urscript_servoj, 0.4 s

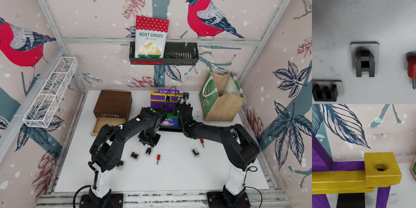R joints 34 108 61 32 40 10, 486 -116 180, 97 -12 -22, -13 -99 -1, 35. L joints -41 112 89 -74 1 -14, 255 84 90, -13 7 -99, -43 -90 -1, 39. Camera -128 72 919, 63 -3 -78, -2 -100 2
servoj([0.5858, 1.8792, 1.0607, 0.5567, 0.6917, 0.1741]) # right
rq_move(158) # right
servoj([-0.7171, 1.9505, 1.5464, -1.2962, 0.0207, -0.2519]) # left
rq_move(147) # left

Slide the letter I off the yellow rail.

servoj([0.5735, 1.8505, 1.0305, 0.5576, 0.7013, 0.1683]) # right
rq_move(155) # right
servoj([-0.7167, 1.9510, 1.5518, -1.3024, 0.0215, -0.2502]) # left
rq_move(146) # left
